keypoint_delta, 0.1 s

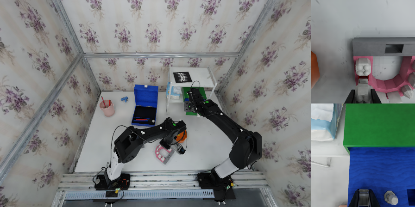R 241 675 533, 4 76 65, 100 -1 -5, 13. L 88 824 315, 0 100 -1, -64 -1 -77, 19. Camera 882, 1 77 63, 100 -1 0

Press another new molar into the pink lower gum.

R500495500505500500494500500 L500500500503500504498500497
